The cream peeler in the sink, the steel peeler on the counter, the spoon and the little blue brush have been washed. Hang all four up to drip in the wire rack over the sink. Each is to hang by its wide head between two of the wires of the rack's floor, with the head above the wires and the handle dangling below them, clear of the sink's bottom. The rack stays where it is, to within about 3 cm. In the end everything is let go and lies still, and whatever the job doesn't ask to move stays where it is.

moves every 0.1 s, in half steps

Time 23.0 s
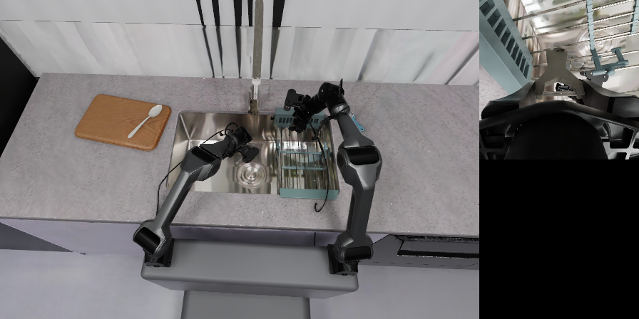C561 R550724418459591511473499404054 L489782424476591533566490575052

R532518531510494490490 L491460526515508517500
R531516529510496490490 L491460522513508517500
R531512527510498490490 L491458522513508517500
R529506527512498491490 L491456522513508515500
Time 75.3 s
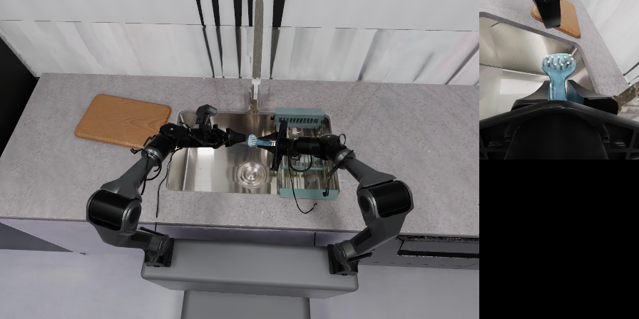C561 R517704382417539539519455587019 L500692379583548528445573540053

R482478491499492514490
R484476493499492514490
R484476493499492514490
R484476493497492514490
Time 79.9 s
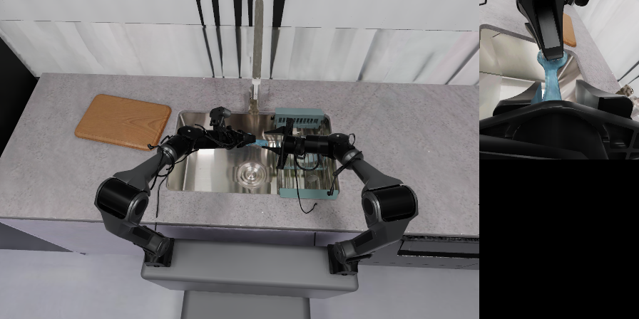C561 R523697381414534538520454587040 L510698381582549530443572539025

R574490464504494490500 L512530505495500512490
R574504466509490480500 L519546513491498516490
R577516470515488469500 L523558519491498522490
R575526476518484461500 L529564523491496526490
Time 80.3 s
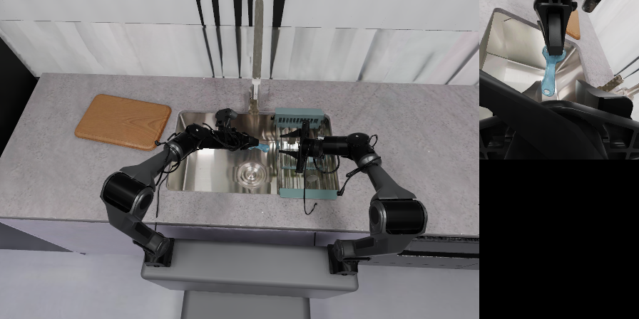C561 R536696376416541536510447584040 L513704381578558525437568537025

R569530485522484459500 L531564525493496528490
R564528493524484459500 L535556524497496526490
R562528497526484459500 L539546522499496526490
R560528501526486457500 L543532520503496524490
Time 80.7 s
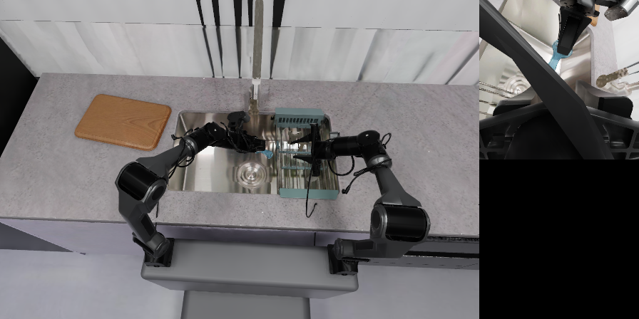C561 R546699373423554534488436576040 L519713382569570520429560535025

R560528503526486457500 L543520518507496522490
R562526505526486457505 L543510518511496519490
R562526507526486457505 L545502518513496517490
R565524509526486455506 L547496516515494515490
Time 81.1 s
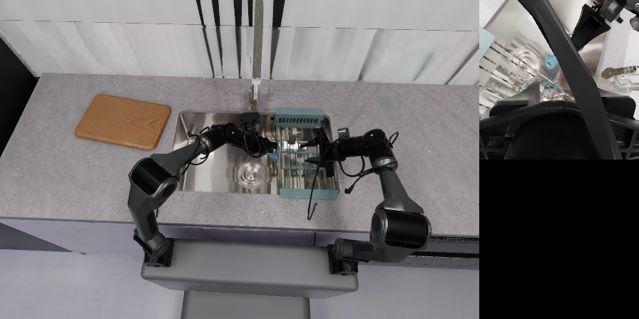C561 R555702372433566534466432565045 L526716382560578520422551537025

R565524511526486455500 L547490512515494513490
R567522515526486455505 L547488510517494513490
R569522519526486455500 L548484508519494513490
R571518523528488453505 L548486506521494513490
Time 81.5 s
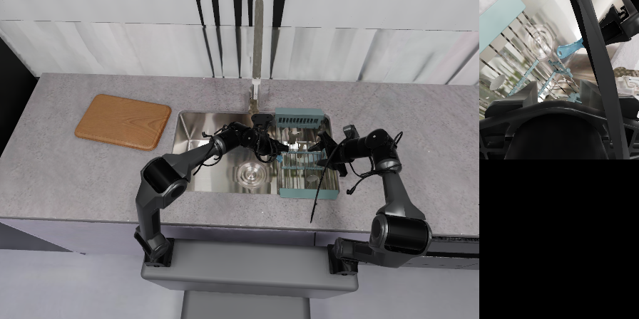C561 R563704370444575534445435552051 L532717381551583522417541537025

R573518524528488453500 L550486504523494515490
R575514528530488450505 L550490502525494515490
R578512530530488450500 L552492501525496517490
R580510532530486448505 L552492501525496517490
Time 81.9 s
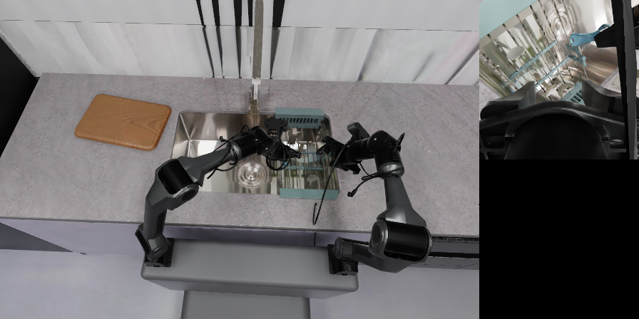C561 R571705370457582538426444538056 L538720378539588527411528536025

R582508534530486448500 L552492501525498517490
R584506534530486448500 L550494502525498519490
R586504534530488448500 L548494502523498519490
R586504534529486447500 L546498502523496519490
